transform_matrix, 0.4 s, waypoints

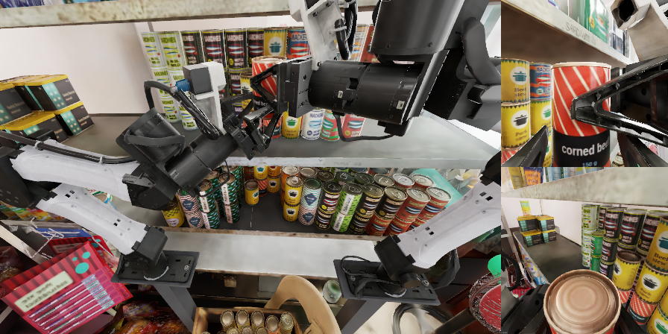R 90 3 496, 66 75 -4, 75 -66 2, 53. L 85 9 460, 53 -72 45, -80 -60 -1, 65. Camera -245 5 570, 79 8 -60, 8 -100 -4
right matrix: 0.014 0.753 0.658 0.090 0.039 -0.658 0.752 0.003 0.999 0.015 -0.038 0.496; gripper: 0.053
left matrix: -0.279 -0.799 0.533 0.085 0.356 -0.601 -0.715 0.009 0.892 -0.010 0.452 0.460; gripper: 0.065

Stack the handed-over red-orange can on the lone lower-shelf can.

right matrix: 0.010 0.738 0.675 0.088 0.030 -0.675 0.738 0.000 1.000 0.013 -0.029 0.492; gripper: 0.040
left matrix: -0.210 -0.808 0.550 0.067 0.293 -0.589 -0.753 0.056 0.933 0.003 0.360 0.458; gripper: 0.066
